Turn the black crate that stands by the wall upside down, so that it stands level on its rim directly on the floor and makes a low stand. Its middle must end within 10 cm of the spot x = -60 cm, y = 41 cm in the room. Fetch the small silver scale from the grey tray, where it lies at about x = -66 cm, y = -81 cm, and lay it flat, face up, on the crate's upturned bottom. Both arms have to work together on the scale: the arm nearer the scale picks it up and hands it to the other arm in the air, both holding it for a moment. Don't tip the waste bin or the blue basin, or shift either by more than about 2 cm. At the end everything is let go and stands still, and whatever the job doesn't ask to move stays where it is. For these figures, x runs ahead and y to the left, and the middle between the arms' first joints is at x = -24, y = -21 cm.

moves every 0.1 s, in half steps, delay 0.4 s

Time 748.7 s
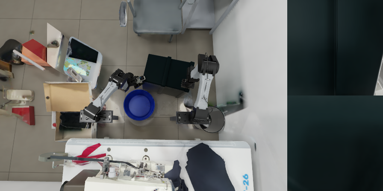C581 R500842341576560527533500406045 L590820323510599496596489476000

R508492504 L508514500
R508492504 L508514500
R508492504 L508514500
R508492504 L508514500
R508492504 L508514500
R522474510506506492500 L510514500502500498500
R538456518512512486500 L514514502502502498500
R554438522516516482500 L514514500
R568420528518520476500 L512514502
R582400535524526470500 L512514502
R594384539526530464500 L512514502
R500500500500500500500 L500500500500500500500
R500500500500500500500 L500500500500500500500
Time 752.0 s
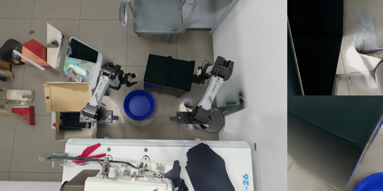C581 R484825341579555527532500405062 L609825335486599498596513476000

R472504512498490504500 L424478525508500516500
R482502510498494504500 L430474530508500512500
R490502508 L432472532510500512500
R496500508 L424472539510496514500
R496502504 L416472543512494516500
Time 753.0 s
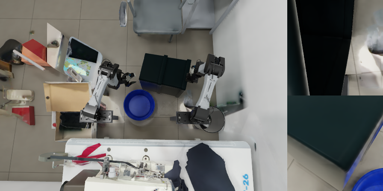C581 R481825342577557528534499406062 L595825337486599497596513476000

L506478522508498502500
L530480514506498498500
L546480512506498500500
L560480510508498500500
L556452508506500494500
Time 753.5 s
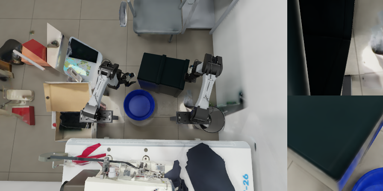C581 R481825342577558528535499406062 L592825338486599497596513476000

L538422510506500486500
L520412514506500484500
L498418512506500480500
L484434496504502478500
L476450484502504480500
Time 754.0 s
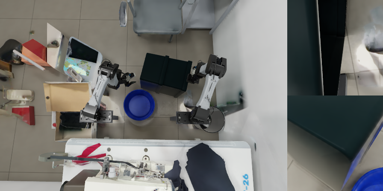C581 R481825342577558528535499406062 L598824335486599496596512474000

L480466486502506482500
L488474500506508484500
L492478508508508486500
L494478512508506490500
L498476514508506490500
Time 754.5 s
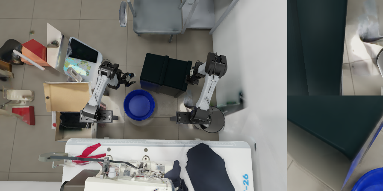C581 R481825342577558528535499406062 L593814329494600494597504476000

L500476518510504490500
L498476520510504492500
L498478518510504492500
L498478518510504492500
L502478522510504492500
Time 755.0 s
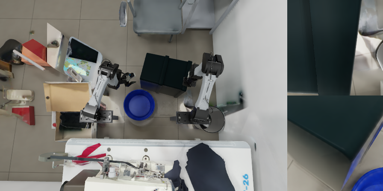C581 R481825342577558528535499406062 L589814325498600492597499475000

L506476526510504494500
L510476530510502494500
L510476530510502494500
L510476530510502494500
L510476530510502494500
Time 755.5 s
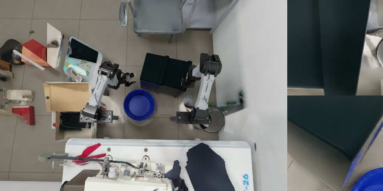C581 R481825342577558528535499406062 L587814323500600492597498474000

L508480526508502496500
L506490514
hold
hold
hold
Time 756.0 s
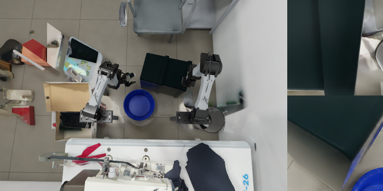C581 R481825342577558528535499406062 L587813325501600494596497473000

R518512494500500500495 L496520490498500496500
R538522488500498500495 L492538484498498490500
R548532496 L490546480496498492500
R546548494 L492552468490500496500
R530562490492494504500 L500548470490502498500
R518562486490494504500 L504542484
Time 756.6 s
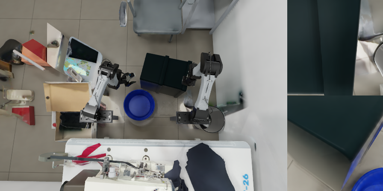C581 R482825342577557528534500406059 L588812328504600498596496473000

R508554482490494506500 L502534486
R506548482492496504500 L502532484
R506546482492496504500 L504530484496502498500
R502544480494496504500 L504528486
R504542484496496504500 L504526484
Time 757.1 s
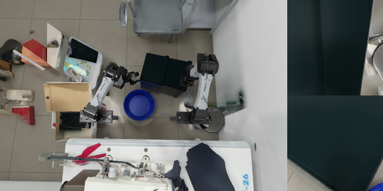C581 R492828346578555529534502406058 L587817326507600497596493474000

R504540488496496504500 L504526482
R502540490496496504500 L504526482
R506534492 L502526482
R508528494 L502524482
R508526496500496502500 L502524484
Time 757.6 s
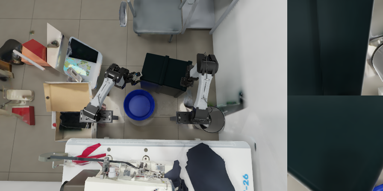C581 R494831346578556528534500406058 L588818327508600498596492473000

R504524498500496502495 L502522484
R502524498502496502495 L502518484
R502522498502498502495 L502516484
R502524498502498502508 L502516484
R504522498 L500516484
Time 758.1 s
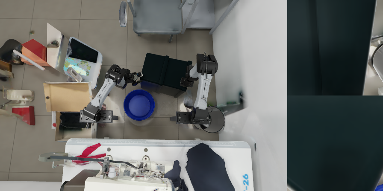C581 R496832345578556527533499406058 L588819326508600498596492473000

R502522498 L500516484
R502522498 L500516484
R502522498 L502516484
R502522498 L500516484
R502522498 L500516486
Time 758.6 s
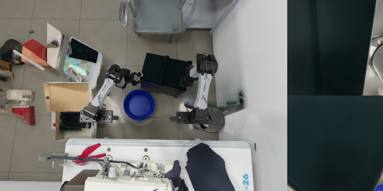C581 R496832345578556527533499406057 L588819326508600498596492473000

R502522498 L500516484
R502522498 L502516484
R502522498 L502516484
R502522498 L500516484
R502522498 L500516484
R502522498 L500516484
R502522498 L500516484
R502522498 L500516484
R496524496502496504514 L504516488
R490524494500496504511 L506516492
R484526490 L506516496
R482526484 L504516496
R486530486 L504516496
R492532484 L504516496
R494530486498498504495 L504516496
R494528486498498502495 L504516496
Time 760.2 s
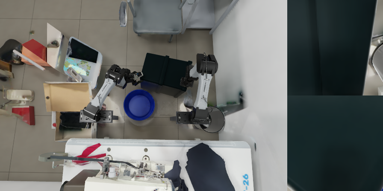C581 R496832347578556528534500406069 L588819326508600497596491473000

R492528490500496504495 L504516496
R490528492500496504495 L504516496
R490528494500496504495 L504516496
R490528494500496504495 L504516496
R490528494500496504495 L504516496
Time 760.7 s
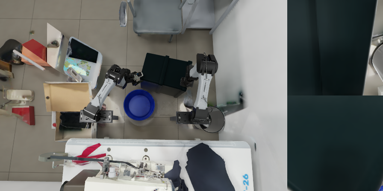C581 R496832346578556527533499406064 L588819326508600497596491473000

R490528494500496504508 L504516496
R490528494500496504500 L504516496
R490528494500496504500 L504516496
R490528494500496504500 L504516496
R490528494500496504500 L504516496
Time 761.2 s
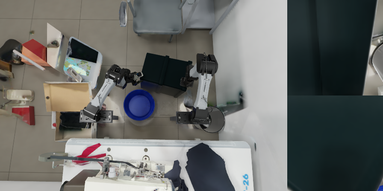C581 R496832346578556527533499406062 L588819326508600496596491473000

R492524494500496504500 L504516496
R492520494 L504516496
R492516494 L504516496
R496510494500498502508 L504516496
R498506494 L504516496
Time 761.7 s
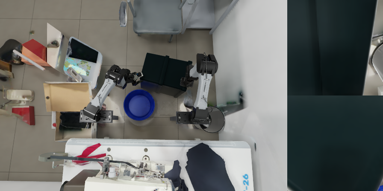C581 R496833346579556527533499406061 L588819326508600496596491473000

R500502494 L504516496
R502500494500502500508 L504516496
R504498494 L504516496
R502498494 L504516496
R502498494498502500508 L504516496
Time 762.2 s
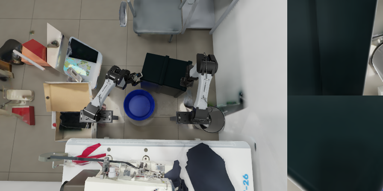C581 R494836346576558529536500407059 L588819326508600496596491473000

R500498496 L504516496
R500498496 L504516496
L504516496
R500498498498500498508 L504516496
L504516496
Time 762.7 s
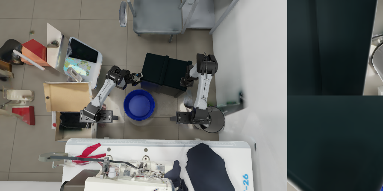C581 R495836346576558529535500406056 L588819326508600496596491473000

L504516496
R502496500500500498508 L504516496
L504516496
L504516496
R502498502500500500508 L504516496
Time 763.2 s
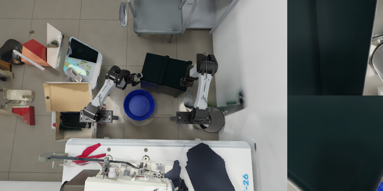C581 R495836345576558529535500406054 L588819326508600496596491473000

L504516496
L504516496
R500498502502500500508 L504516496
L504516496
L504516496
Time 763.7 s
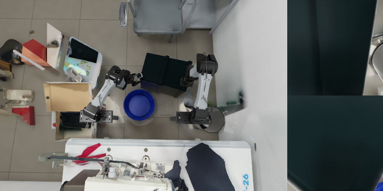C581 R495836345576558529535500406052 L588819326508600496596491473000

R500498502500500500508 L504516496
L504516496
L504516496
R502498502500500500508 L504516496
L504516496
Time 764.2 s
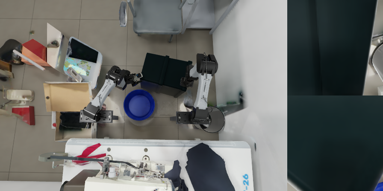C581 R495836345577558529535500406049 L588819326508600496596491473000

L504516496
R502498502500500500508 L504516496
L504516496
L504516496
R500498504 L504516496
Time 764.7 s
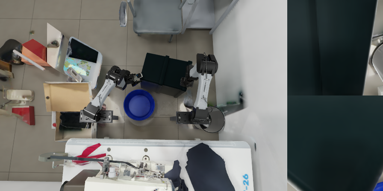C581 R495836345577558528535499406047 L588819326508600496596491473000

R500498504 L504516496
R514484508506504494500 L506516496
R528470510510508490500 L506516496
R542454514512514484508 L506516496
R554438516516518480500 L506516496
R566424518520524476500 L506518496
R580408521524530470500 L506518496
R582406519524528472500 L510518494
R584404517522528472500 L514518494
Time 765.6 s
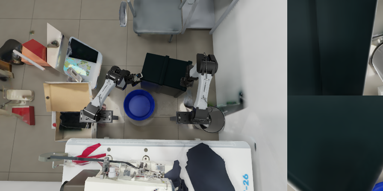C581 R495836344577558528535499406045 L588819326508600496596491473000

R584406513520528474500 L516518492498500500500
R584406515520526476500 L516516492
R586404515520526478500 L516516492
R586404517522524478500 L516514490
R586404521522524480500 L516514490
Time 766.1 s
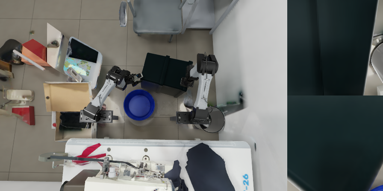C581 R496835344578556529535500406044 L588819326509600496596491473000

R584404523522522480500 L516514488
R584402525522522480500 L516512488
R584402527522522480500 L516512486
R584402527524520480500 L516512484
R584402529524520478500 L516512482
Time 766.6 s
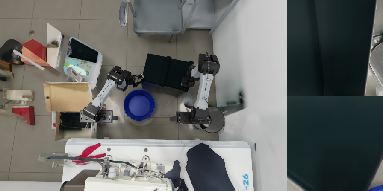C581 R498833342578556528533500406044 L591820326509599496596490472000

R584402529524520478500 L516512480
R584402531524518480500 L516512480
R584402531524518480500 L516514478496498500500
R584400533524518480500 L516514476
R584400535524518480500 L516514474494498500500
